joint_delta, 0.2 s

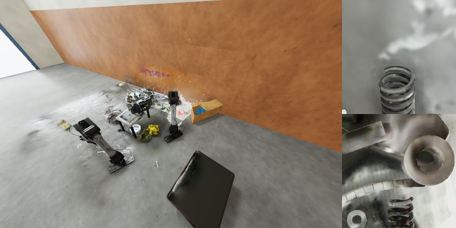R joints -29 128 93 -37 16 39, 405 -539 17, 12 -38 -92, -94 -33 1, 17. L joints 26 116 80 -54 0 -38, 329 419 23, -1 0 -100, 90 -45 -1, 44. Camera -491 77 903, 61 -38 -69, -52 -85 0

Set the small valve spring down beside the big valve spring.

R507469499499501500483 L501470497502501497501
